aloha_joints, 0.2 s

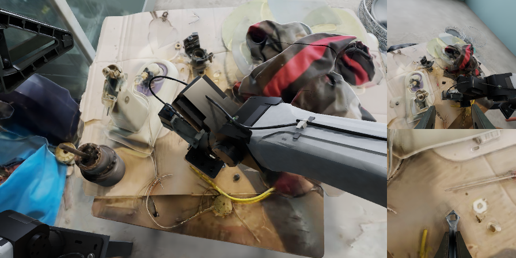R joints 56 113 70 -26 -4 -9, 229 51 18, 14 33 -93, 91 -41 -1, 9. L joints -11 52 74 -58 27 -6, 224 189 352, 63 -58 -51, -47 -81 35, 44. Camera 53 -3 559, 38 13 -92, 16 -98 -8
[-0.187, 0.904, 1.298, -1.007, 0.479, -0.108, 0.48, 0.978, 1.966, 1.213, -0.454, -0.072, -0.156, 0.10]

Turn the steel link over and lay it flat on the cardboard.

[-0.187, 0.904, 1.298, -1.007, 0.479, -0.108, 0.49, 0.978, 1.963, 1.195, -0.437, -0.068, -0.163, 0.02]
